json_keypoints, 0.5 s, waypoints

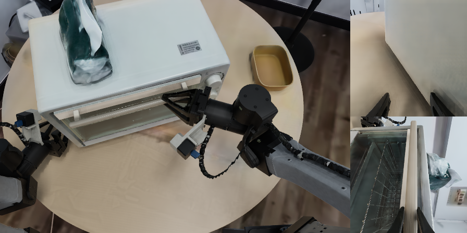R 312 -8 240, 36 93 -5, 4 4 100, 17. L 344 310 49, 88 -36 -31, -30 -93 21, 55. Camera 58 -3 730, 40 -4 -92, -5 -100 2
{"right": {"points": [268.4, -119.6, 246.7, 311.5, -8.9, 221.7, 312.8, -7.2, 258.6]}, "left": {"points": [237.8, 352.3, 85.5, 332.5, 274.7, 56.6, 355.2, 344.6, 41.0]}}

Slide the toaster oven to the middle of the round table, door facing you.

{"right": {"points": [282.1, -139.8, 246.8, 336.7, -33.7, 230.2, 337.3, -32.8, 250.2]}, "left": {"points": [242.0, 331.4, 95.0, 329.0, 243.6, 70.9, 359.7, 311.6, 54.7]}}
